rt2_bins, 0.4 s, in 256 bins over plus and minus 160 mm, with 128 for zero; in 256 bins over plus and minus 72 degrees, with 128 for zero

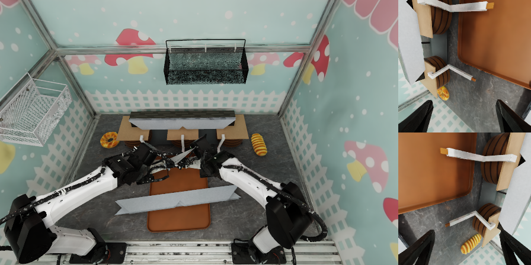R 338 -105 144, 60 7 -79, 79 9 61, 87. L 304 141 155, 62 5 -79, -78 -12 -62, 86. Camera -119 -75 894, 63 0 -78, 0 -100 0

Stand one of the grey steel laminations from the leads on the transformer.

0 94 128 122 125 147 128 16 93 127 122 125 147 128 15
